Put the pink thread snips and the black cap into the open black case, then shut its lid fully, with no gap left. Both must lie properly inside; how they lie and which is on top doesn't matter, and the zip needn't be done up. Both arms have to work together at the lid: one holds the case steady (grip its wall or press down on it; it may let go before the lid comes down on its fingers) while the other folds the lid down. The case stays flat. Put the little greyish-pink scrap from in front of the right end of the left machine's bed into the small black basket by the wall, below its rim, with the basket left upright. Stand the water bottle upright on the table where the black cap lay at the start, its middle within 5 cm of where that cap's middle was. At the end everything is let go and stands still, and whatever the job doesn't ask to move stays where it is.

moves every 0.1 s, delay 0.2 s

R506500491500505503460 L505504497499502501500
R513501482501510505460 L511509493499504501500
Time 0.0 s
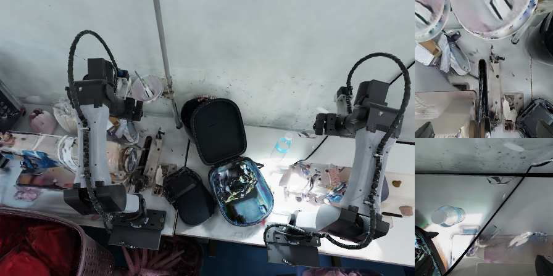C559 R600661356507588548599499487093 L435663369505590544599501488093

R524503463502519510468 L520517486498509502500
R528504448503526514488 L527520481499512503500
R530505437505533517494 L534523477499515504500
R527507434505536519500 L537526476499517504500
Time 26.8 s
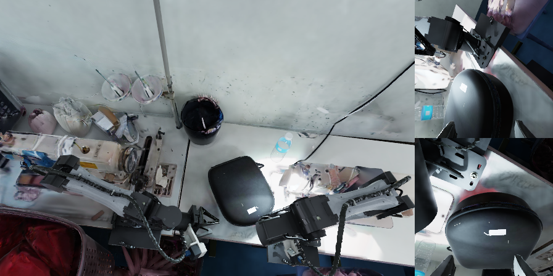C559 R555696292491596525405500467055 L509708290590544498459581459054

L501500503499496500500
L502499502
L502497500
L502496499
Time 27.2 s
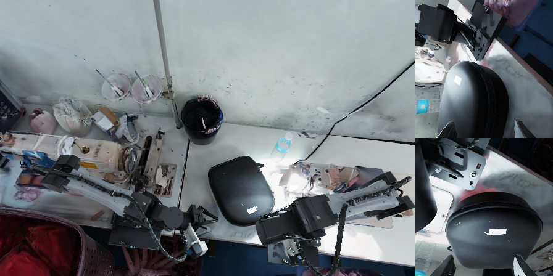C559 R555696292491596525405500468055 L508709291588547502458581458054

L502495498
L502495498
L502495498
L502495498
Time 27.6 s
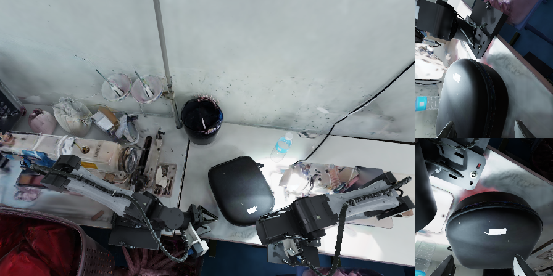C559 R555696292491596525405500468055 L508710291588547502459580457054

L502495499
L502496499
L501496499
L501497499
L501498499
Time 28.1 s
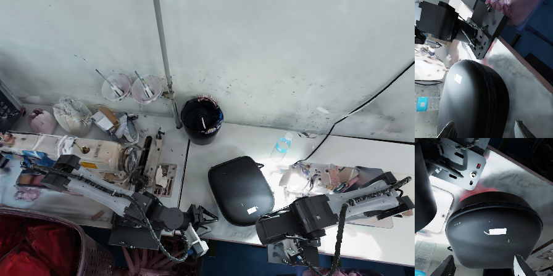C559 R555696292491596525405500468055 L508709291589546502459581457054

hold
hold
hold
hold
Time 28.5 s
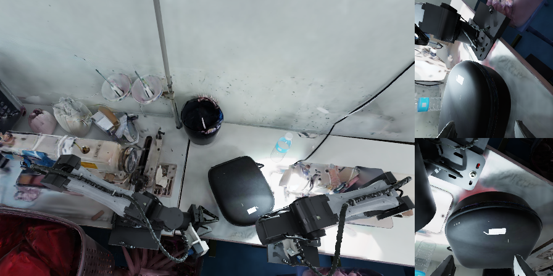C559 R554696292491596525405499468055 L509708291589545502460581457054

R499498501499503501520 L497497507499494499500
R497496504497505501520 L494494514497487498500
R495493507495510503511 L488489527493474496500
R493491508494512504500 L481488540490463495500
R491488509493515505500 L474487553487454493500
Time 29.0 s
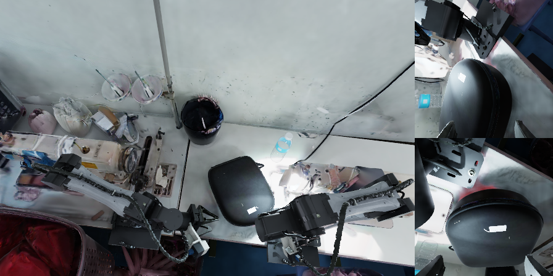C559 R554695294491597524403497475075 L508707293590544508465580452054

R489486510491518506500 L468489562485448492500
R487485511490520508500 L461488568485445490500
R486484510490521509500 L456488569485445489500
R486484509490522509500 L451486568486445486500
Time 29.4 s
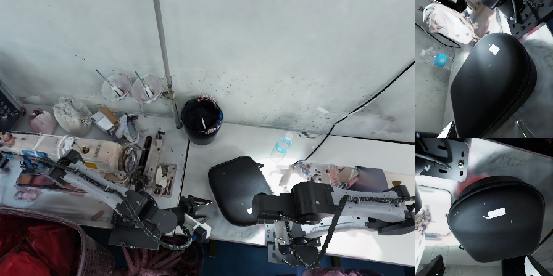C559 R551690299490597520401490498075 L502699305584538539499572430054

R486484508490523509500 L447485568487445485500
R486484509489525510500 L442484566489445485500
R487484509489525510500 L439483562490446485500
R487484510489526510500 L436482555491448485500
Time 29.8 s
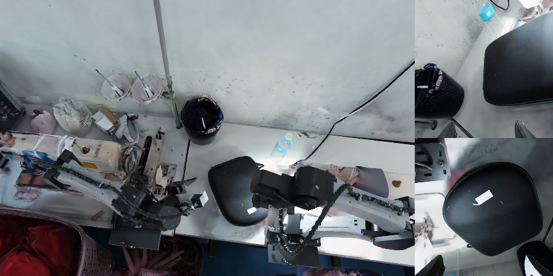C559 R548685304485598516404482523075 L491692323561537570548553430054

R488484510488526510500 L434482550492449485500
R489485512488527510500 L432482544492450486500
R491485513487527510500 L431483538492450486500
R494485515487526510500 L431485530493451486500
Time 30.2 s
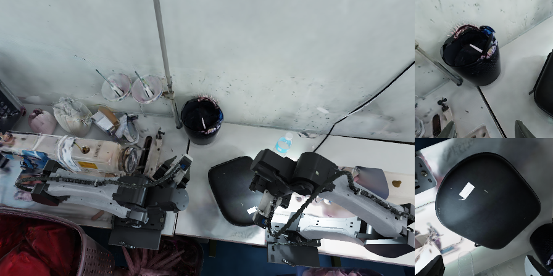C559 R545680309481597513415477547075 L478685338530538587584533457054

R496485516487526511500 L431488523492453486500
R498486518487526511500 L432493514491454486500
R499486518488526512500 L432494508491455484500
R501487520488525512500 L434497500492456484500
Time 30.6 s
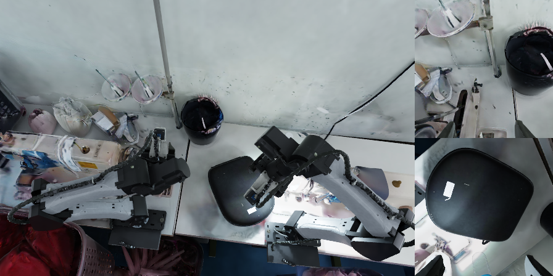C559 R544675318474596510438476575075 L458675351486544589599508512054

R502488521489525513500 L435500495493456483500
R504489522490525513500 L437502487495456483500
R504490522491525514500 L439504481496456482500
R505492524492525514500 L442506472498456483500
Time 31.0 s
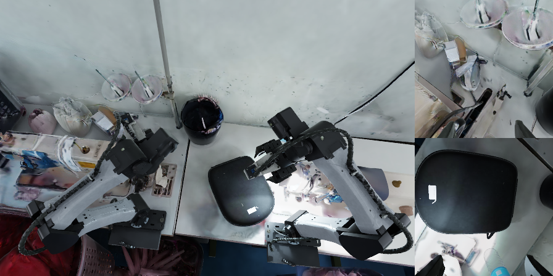C559 R546672326468594511462477589075 L441671354460552576584488553054

R505494525492526514500 L445508466499455483500
R506495527493526514500 L450512458501455483500
R507496529494527514500 L454514453501454484500
R510497530495527512500 L461519447502454484500
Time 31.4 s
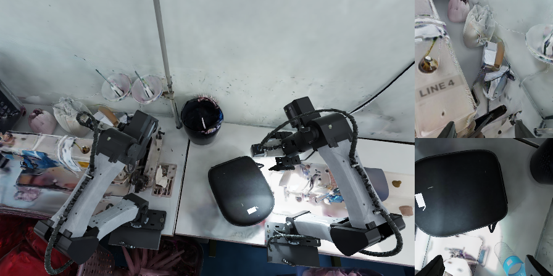C559 R552671335463592514495482598075 L422670349438561550538468587054

R513498531495528511500 L466521444502453484500
R517501531495528509500 L475527442502453482500
R520502532494529508500 L482531440501453481500
R524503531494529505500 L493539442501454478500
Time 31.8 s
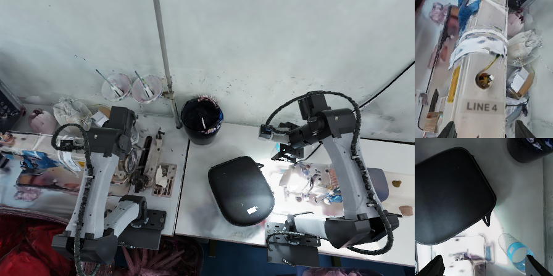C559 R559672344461590521526488596075 L409673337431569523485456588054

R528504531493528502500 L501547443500455475500
R532507529492527499500 L511554450501458470500
R537510528491527496500 L518556458504461466500
R537515523490525495500 L522558472510465464500
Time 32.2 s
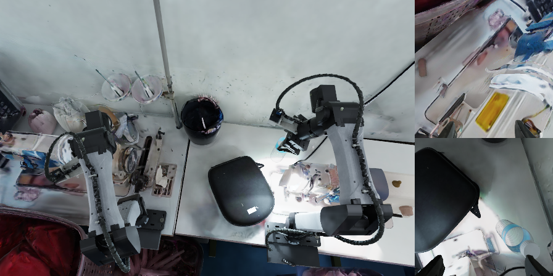C559 R568673353467591525552496585075 L403683323443582496436458564054

R536518520489523494500 L524559484516467463500
R527521515491518494500 L521560497524471464500
R520523513493514495500 L518560507530475466500
R510520508497509497500 L512563514535480473500
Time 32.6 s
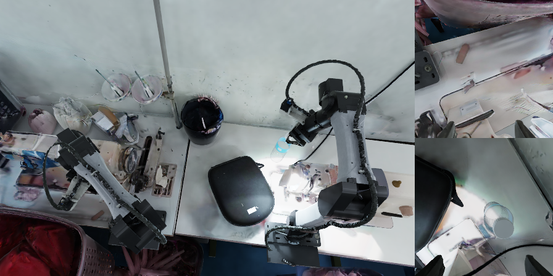C559 R580679360477595521570501571075 L404698316474596492406476524054

R505520506498506498500 L506564520539484480500
R502515504499504499500 L506555519531492488500
R501509504 L506544518523498494500
R500505503 L506524515514503497500
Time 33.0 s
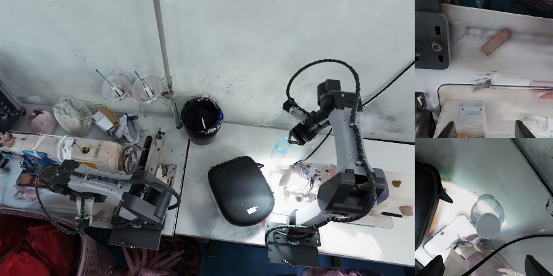C559 R582684362482597518575502566075 L404718316495598519400496492054

R499505501 L508512509508503498500
R499505500 L510506504504502496500
R499505500 L515507501502501494500
R499504500 L517507500501501493500
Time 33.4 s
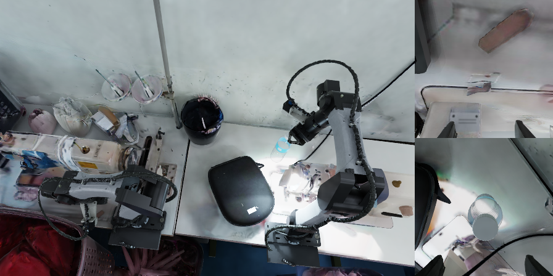C559 R582684362482597519575501566075 L402722320493595529400494494054

R499501500 L519508499501501492500
R499501500 L518506498501500492500
L515504498500500493500
L510502499500500495500
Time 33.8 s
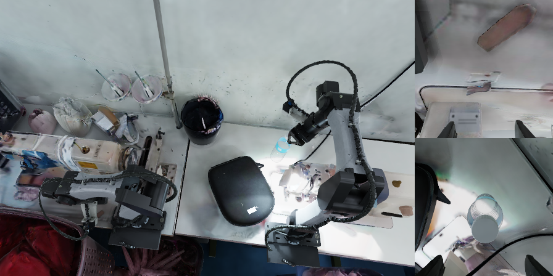C559 R582685362482597519576501565075 L403723320495595531400496494054

L506501500
L503501500
hold
hold
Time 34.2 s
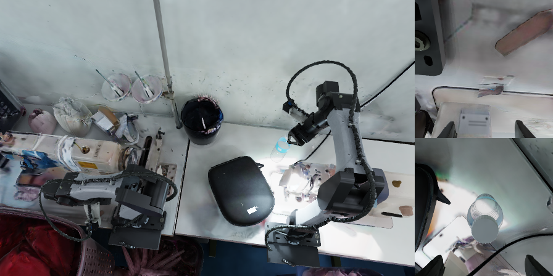C559 R582685362482597519576502565075 L405724320498595531400500495054

hold
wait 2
R498508502 L495508504502500501500
R496516505 L491516509504499501500
R494529508 L489523512505499502500
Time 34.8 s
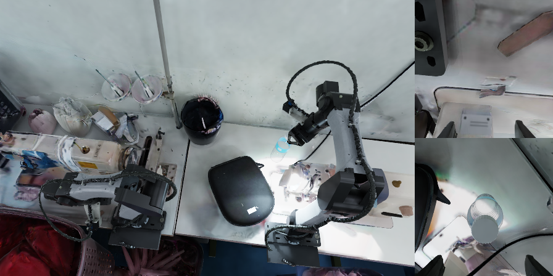C559 R582686362482597519576502565075 L406724320499595531400501495054

R492535512 L485524514505498503500
R492534514 L485518512504498505500
R493528516504500499500 L484510509503498507500
R495522517504501499500 L485506505502498507500
